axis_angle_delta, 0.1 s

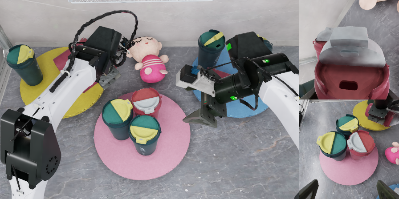R 359 -83 233, 6 74 -67, 100 -9 -1, 93. L 547 182 134, 55 26 -79, -53 -62 -57, 78. Camera -4 -6 866, 51 3 -86, 1 -100 -2

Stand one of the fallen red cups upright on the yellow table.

right position: 0.0 0.0 0.0; rotation: -0.03 0.98 0.22 0.1; gripper: 9.3
left position: 0.0 1.2 5.4; rotation: -0.68 -0.69 -0.25 15.2; gripper: 5.4
